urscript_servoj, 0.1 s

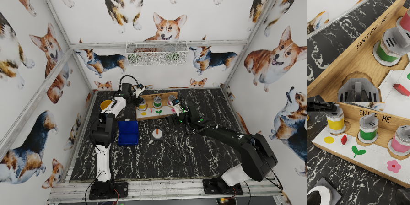R joints 35 88 56 -3 -2 0, 379 -63 157, 67 47 -58, 55 -83 -3, 90. L joints -11 123 97 -22 25 22, 544 138 116, 53 -51 -67, -68 -74 3, 8. Camera -119 58 878, 64 -1 -77, -3 -100 -1
servoj([0.6104, 1.5300, 0.9805, -0.0572, -0.0394, -0.0013]) # right
rq_move(1) # right
servoj([-0.2002, 2.1394, 1.7013, -0.3818, 0.4399, 0.3837]) # left
rq_move(233) # left

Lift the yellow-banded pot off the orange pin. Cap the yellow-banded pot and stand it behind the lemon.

servoj([0.6075, 1.5315, 0.9701, -0.0545, 0.0098, -0.0022]) # right
rq_move(0) # right
servoj([-0.1988, 2.1311, 1.6943, -0.3337, 0.4406, 0.3840]) # left
rq_move(255) # left
